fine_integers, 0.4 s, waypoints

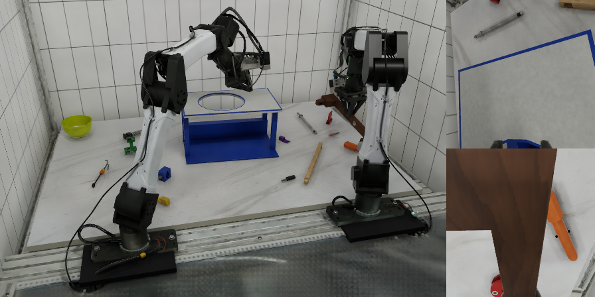R 308 -400 147, 0 0 -100, 14 -99 0, 12. L 397 -84 240, 26 -62 -74, -87 18 -46, 24. Camera -759 259 685, 85 -19 -49, -22 -98 0
30839,-39955,14730,-31321,-2153,21,1179,39723,-8440,23957,15942,-22942,10572,2361

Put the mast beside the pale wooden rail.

30841,-39956,14732,-31326,-2156,18,0,49937,4947,27715,16963,-23930,12963,2418
